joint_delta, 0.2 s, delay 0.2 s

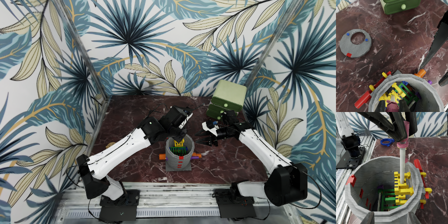R joints 11 77 59 -49 -68 -63, 238 -104 236, -3 94 -34, 100 1 -7, 35. L joints -55 88 94 -55 -8 -8, 253 -11 295, 47 -46 -76, -70 -71 0, 14. Camera -99 68 890, 61 -2 -79, -1 -100 2

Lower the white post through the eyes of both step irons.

R500500500500500500501 L504490460531503504486
